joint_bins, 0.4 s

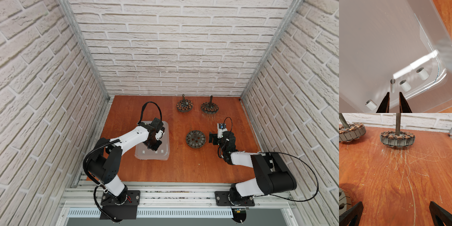R joints 8 85 21 37 8 -1, 370 -274 74, 89 -2 -46, 2 -100 8, 92. L joints -31 96 62 -49 0 3, 273 142 61, 12 -8 -99, -55 -83 0, 13. Camera -117 58 886, 63 -1 -78, 0 -100 2

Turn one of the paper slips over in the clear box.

128 128 128 128 128 128 255 128 127 126 129 128 128 39
